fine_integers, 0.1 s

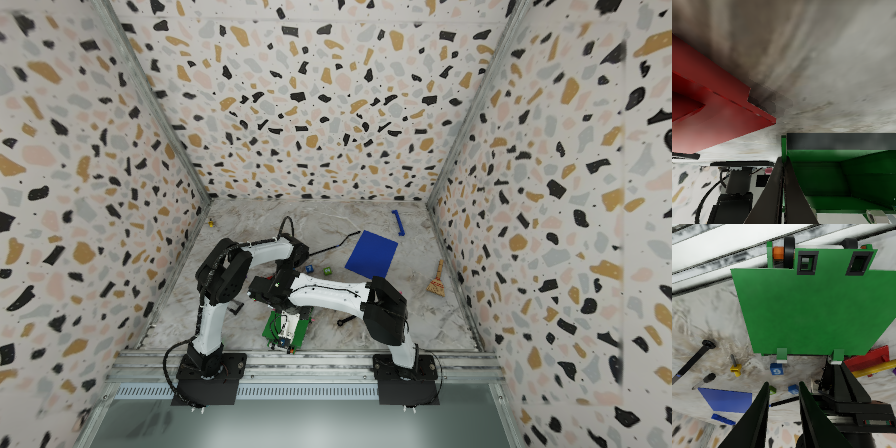R 146 40 100, 19 -7 -98, 22 97 -3, 30. L 197 116 25, -49 13 -86, -25 -97 -1, 4. Camera -133 -52 872, 64 -3 -76, 0 -100 4
14568,4016,10006,3237,29262,-738,2982,19651,11635,2533,-29366,3714,8074,374

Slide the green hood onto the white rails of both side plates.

14246,3895,11889,3503,29174,-477,2996,19651,11635,2533,-29365,3716,8074,0
